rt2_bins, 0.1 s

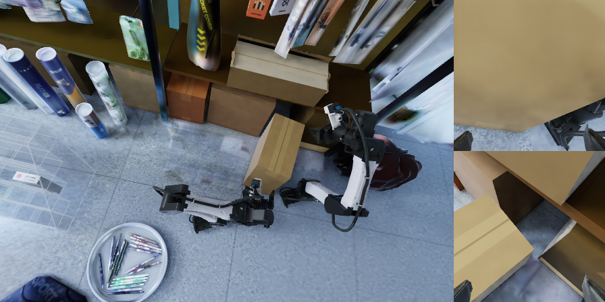R 200 -237 396, 74 11 -66, 21 -97 8, 91. L 47 4 160, 58 -71 -40, -53 -70 48, 92. Camera -118 380 1186, 34 -24 -91, -29 -95 15

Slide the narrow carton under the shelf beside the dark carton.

0 128 128 128 128 128 128 0 128 128 128 129 126 128 0
